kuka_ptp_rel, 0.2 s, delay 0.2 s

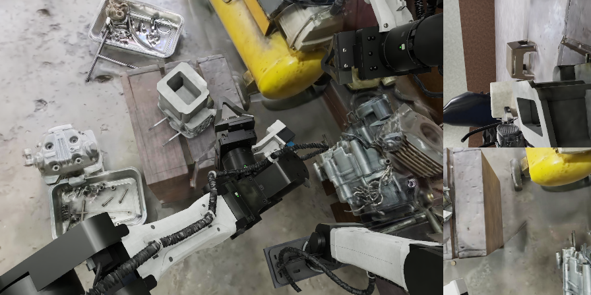R joints -13 77 97 -83 -7 -11, 279 -313 627, 46 1 -89, -1 -100 -2, 94. L joints -72 117 72 7 -68 51, 290 -123 466, 97 0 -23, -23 -5 -97, 93. Camera 50 20 1025, 31 -21 -93, -26 -96 13

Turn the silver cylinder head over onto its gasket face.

L: PTP_REL {A1 -0.01, A2 -0.02, A3 0.03, A4 -0.01, A5 -0.01, A6 -0.22}
L: GRIP(93.9)
